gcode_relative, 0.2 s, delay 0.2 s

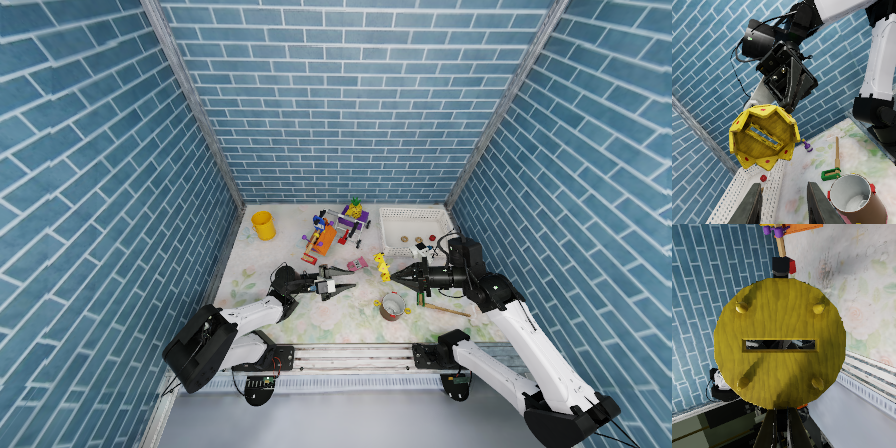R 152 -106 292, 18 91 -37, -16 -34 -93, 10. L 163 20 261, 2 -99 16, -82 -10 -56, 32. Camera -138 74 864, 65 -1 -76, -1 -100 1

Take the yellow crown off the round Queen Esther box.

T1 G91 G1 X-4.8 Y8.9 Z7.6 A3.9 B-1.7 C1.4 S0.0
T2 G91 G1 X7.3 Y5.9 Z16.8 A-4.7 B4.9 C1.6 S24.8
